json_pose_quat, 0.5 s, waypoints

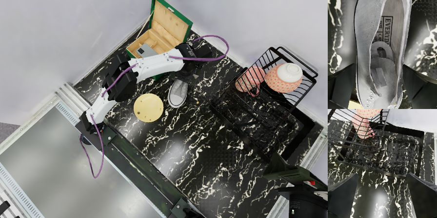R 335 -284 346, 92 19 -34, 20 -98 -2, 84. L 456 145 41, 26 11 -96, 34 -94 -1, 76. Camera 149 -5 763, 18 16 -97, 67 -74 0
{"right": {"position": [0.335, -0.284, 0.346], "rotation": [0.065, -0.814, -0.077, -0.572], "gripper": 0.084}, "left": {"position": [0.456, 0.145, 0.041], "rotation": [0.030, -0.975, -0.169, -0.140], "gripper": 0.076}}

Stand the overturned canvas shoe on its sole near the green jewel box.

{"left": {"position": [0.463, 0.146, 0.030], "rotation": [0.030, -0.974, -0.165, -0.155], "gripper": 0.043}}
